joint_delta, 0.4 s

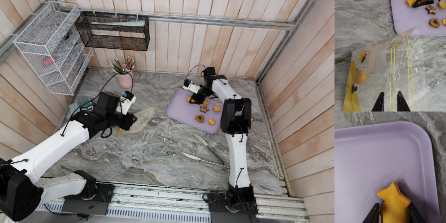R joints 10 146 125 -52 -24 -52, 534 -141 21, 19 45 -87, 91 -41 -2, 38. L joints -24 67 49 -31 11 -5, 287 145 170, 51 -43 -74, -45 -87 20, 16. Camera -113 -22 842, 56 2 -83, 7 -100 2

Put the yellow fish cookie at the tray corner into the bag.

R501494590403505499498 L500500500500500500484
